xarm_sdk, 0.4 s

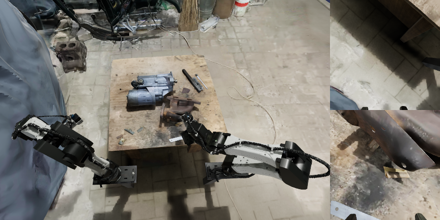R 195 -79 71, 60 37 -71, 53 -85 0, 54. L 179 466 93, 30 -30 -91, -69 -72 1, 29. Camera -142 49 900, 48 -3 -87, -4 -100 1
right.set_servo_cartesian([194.6, -78.8, 71.2, -179.7, -45.1, 31.5])
right.set_gripper_position(489)
left.set_servo_cartesian([178.8, 466.2, 92.8, 179.3, -25.1, -43.7])
left.set_gripper_position(258)

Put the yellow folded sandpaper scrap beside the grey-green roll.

right.set_servo_cartesian([204.7, -93.3, 64.1, -180.6, -46.5, 29.0])
right.set_gripper_position(500)
left.set_servo_cartesian([178.8, 466.2, 92.8, 179.4, -25.1, -43.8])
left.set_gripper_position(257)
